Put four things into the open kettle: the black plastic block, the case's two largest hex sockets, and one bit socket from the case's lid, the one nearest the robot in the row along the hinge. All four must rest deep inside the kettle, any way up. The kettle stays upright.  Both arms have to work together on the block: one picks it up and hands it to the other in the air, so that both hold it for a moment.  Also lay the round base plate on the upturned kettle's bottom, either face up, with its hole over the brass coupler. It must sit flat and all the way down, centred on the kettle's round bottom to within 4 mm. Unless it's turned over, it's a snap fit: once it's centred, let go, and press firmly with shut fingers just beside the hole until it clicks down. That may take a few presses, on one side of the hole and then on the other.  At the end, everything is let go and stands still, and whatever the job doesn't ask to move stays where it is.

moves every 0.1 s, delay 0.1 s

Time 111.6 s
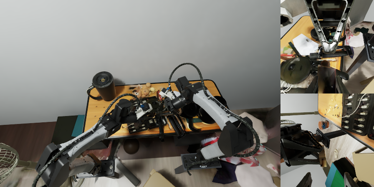C557 R518676336419554475552584515049 L507678334586543525528501404026

R488499496499501504500 L500502499
R488499493499500503500 L500502499
R489499492499500503500 L500502499
R490498493 L500501499
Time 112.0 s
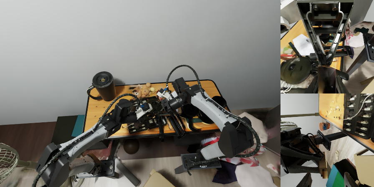C557 R514678335419552475551585514049 L507678334586543525528501404026

R491499494 L500502499
R491500494 L501501499
R493499494 L500501499
R496498495
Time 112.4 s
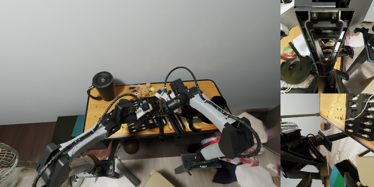C557 R511679335418552475550586513049 L507678334586543525528501404026

R498497495
R499497495
R499497495
R500497494
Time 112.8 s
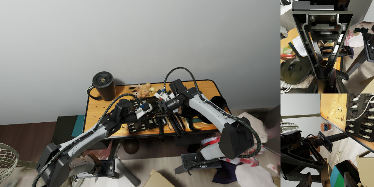C557 R511679335418551476550586513049 L507678334587543525527501404026

R500497495
R500498496
R499499498
hold
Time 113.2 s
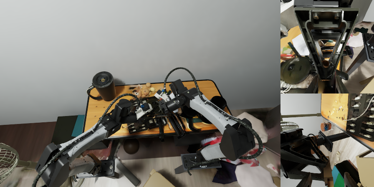C557 R511678334417551476549586514049 L507678333587543525527501404026

hold
hold
hold
R500500499499500500460
R500500500499500500460
